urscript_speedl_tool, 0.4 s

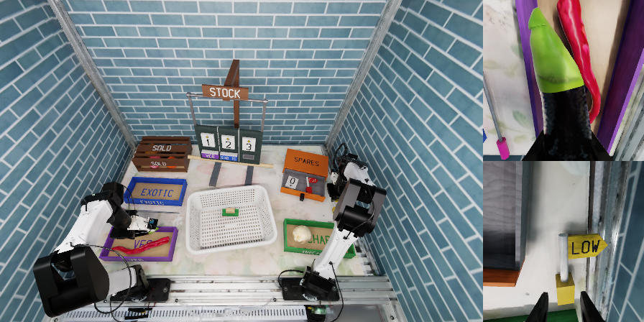R 439 832 474, 14 99 -1, 99 -14 -5, 31. L -416 797 305, 0 100 0, 3 -1 -100, 37. Camera 893, 0 76 64, 100 -1 0

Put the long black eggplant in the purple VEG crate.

speedl(in_tool([0.000, 0.000, 0.000, 0.00, 0.00, 0.00]), a=5) # right
rq_move(171) # right
speedl(in_tool([0.000, 0.000, 0.030, 0.00, 0.00, 0.00]), a=5) # left
rq_move(168) # left
